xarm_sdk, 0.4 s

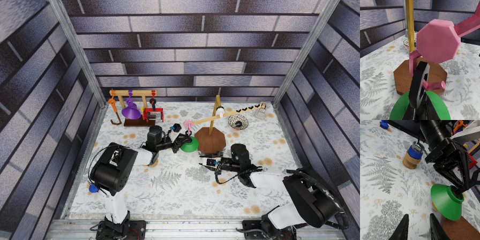R 268 -43 110, 32 88 -34, 87 -13 47, 30. L 380 23 131, 38 -90 -20, -92 -40 1, 13. Camera -120 59 893, 63 0 -78, 0 -100 0
right.set_servo_cartesian([267.7, -43.3, 109.6, 126.1, -54.5, 129.4])
right.set_gripper_position(267)
left.set_servo_cartesian([379.7, 22.6, 130.6, 176.1, -78.3, -62.9])
left.set_gripper_position(120)

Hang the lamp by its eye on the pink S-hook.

right.set_servo_cartesian([267.6, -43.3, 109.4, 126.2, -54.5, 129.3])
right.set_gripper_position(269)
left.set_servo_cartesian([377.0, 21.2, 130.0, 179.5, -78.6, -67.4])
left.set_gripper_position(0)
